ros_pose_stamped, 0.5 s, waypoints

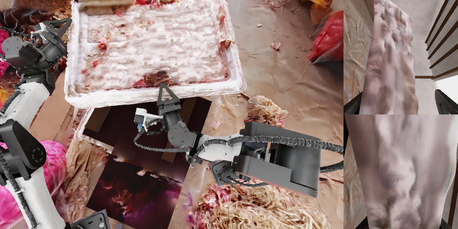R 334 -126 500, 100 -8 -3, 3 1 100, 64. L 652 90 506, 53 -85 -1, 1 0 100, 94. Camera 131 -56 1015, 22 -13 -97, -36 -93 4
right_pose: {position: {x: 0.3336, y: -0.1258, z: 0.5001}, orientation: {x: 0.524, y: 0.489, z: 0.468, w: 0.517}}
right_gripper: {position: 0.0640}
left_pose: {position: {x: 0.6523, y: 0.0903, z: 0.5056}, orientation: {x: 0.682, y: 0.195, z: 0.191, w: 0.678}}
left_gripper: {position: 0.0940}

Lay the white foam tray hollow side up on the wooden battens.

right_pose: {position: {x: 0.3340, y: -0.1264, z: 0.4997}, orientation: {x: 0.523, y: 0.491, z: 0.468, w: 0.516}}
right_gripper: {position: 0.0229}
left_pose: {position: {x: 0.6517, y: 0.0872, z: 0.4969}, orientation: {x: 0.686, y: 0.211, z: 0.175, w: 0.674}}
left_gripper: {position: 0.0518}
